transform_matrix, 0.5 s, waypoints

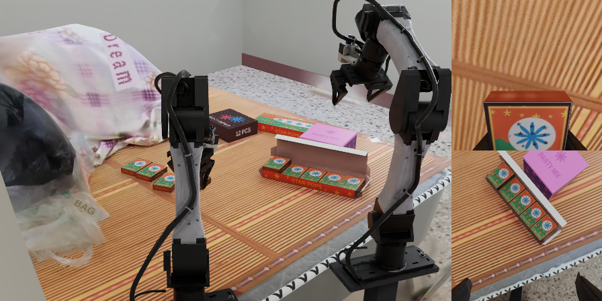R 278 -271 298, 46 1 -89, 1 -100 -1, 92. L 371 113 89, 6 -9 -99, -76 -65 1, 57. Camera -914 468 783, 86 -30 -42, -33 -95 0
right matrix: 0.885 0.008 0.465 0.278 0.002 -1.000 0.014 -0.271 0.465 -0.012 -0.885 0.298; gripper: 0.092
left matrix: 0.647 -0.760 0.061 0.371 -0.755 -0.650 -0.088 0.113 0.107 0.010 -0.994 0.089; gripper: 0.057

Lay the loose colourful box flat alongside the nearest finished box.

right matrix: 0.885 0.008 0.465 0.278 0.002 -1.000 0.014 -0.271 0.465 -0.011 -0.885 0.298
left matrix: 0.767 -0.634 0.101 0.475 -0.628 -0.774 -0.084 0.192 0.132 0.001 -0.991 0.066; gripper: 0.052
